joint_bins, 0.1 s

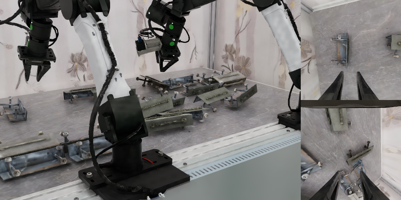R joints 32 119 99 -45 13 -46, 449 -84 119, 46 1 -89, 85 -28 44, 46. L joints 2 124 107 -53 -6 11, 500 357 123, 36 13 -92, -7 -98 -16, 29. Camera -628 649 401, 80 -51 -30, -54 -84 0

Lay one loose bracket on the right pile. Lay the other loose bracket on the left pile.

128 129 127 130 128 127 121 128 129 127 130 128 128 77
